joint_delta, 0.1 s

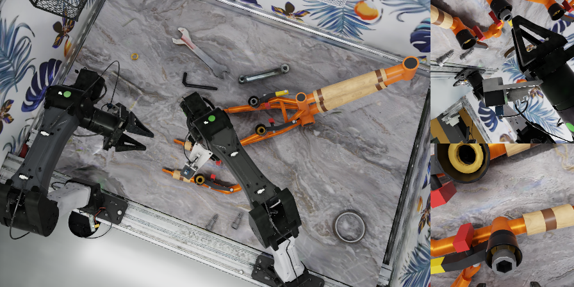R joints 53 122 110 -75 1 -113, 259 32 105, 3 3 -100, 25 97 4, 33. L joints 7 71 60 -83 60 -44, 191 181 221, 6 -86 -50, 78 -27 56, 39. Camera 15 -73 1181, 23 8 -97, 35 -94 0

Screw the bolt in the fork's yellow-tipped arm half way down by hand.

R501522491508502501501 L500500500500500500501
